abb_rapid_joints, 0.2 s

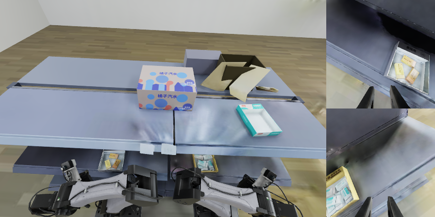R joints -100 35 28 -63 -55 -51, 123 -366 154, 78 -32 -53, -50 -83 -23, 23. L joints 97 50 34 -58 52 59, 108 396 150, 76 27 -59, 44 -88 16, 23. Camera -108 47 844, 69 0 -73, 4 -100 3
T_ROB_R: MoveAbsJ [-100.2,35.4,28.4,-63.1,-55.4,-51.3], vmax, fine, tool0;
T_ROB_R: g_MoveTo 23.2;
T_ROB_L: MoveAbsJ [97.0,50.1,33.8,-57.6,52.3,59.0], vmax, fine, tool0;
T_ROB_L: g_MoveTo 23.4;

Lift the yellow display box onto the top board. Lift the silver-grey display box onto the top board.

T_ROB_R: MoveAbsJ [-74.4,26.6,17.2,-44.4,-47.1,-38.0], vmax, fine, tool0;
T_ROB_R: g_MoveTo 23.1;
T_ROB_L: MoveAbsJ [78.4,55.0,24.5,-32.4,51.5,54.3], vmax, fine, tool0;
T_ROB_L: g_MoveTo 23.5;
